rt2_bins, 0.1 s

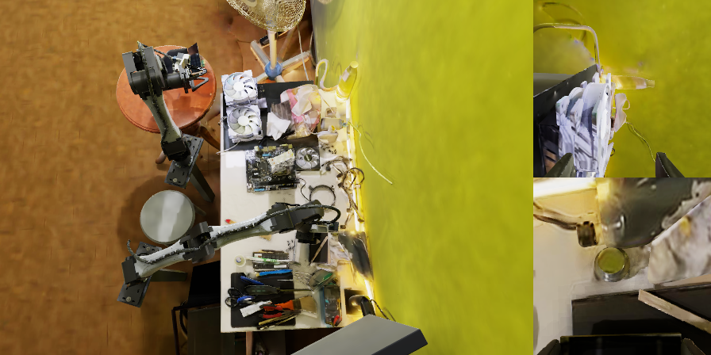R 558 100 40, 59 8 -80, 13 -99 -1, 76. L -10 539 103, 85 52 -7, 5 4 100, 53. Camera 437 -119 1255, -9 28 -96, 96 29 0

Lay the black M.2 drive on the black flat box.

0 128 128 125 128 128 128 79 128 128 128 128 128 128 106
